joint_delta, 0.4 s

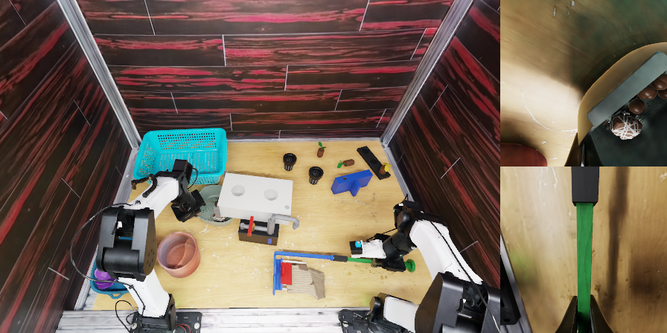R joints -19 70 43 -68 -10 -102, 155 -325 65, -5 19 -98, 99 -11 -7, 9. L joints -5 101 69 -50 9 -38, 336 248 56, 12 -16 -98, 52 -83 20, 5. Camera -117 52 882, 63 0 -78, -1 -100 -1

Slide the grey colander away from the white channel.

R715526450646480699491 L589498495476509612495
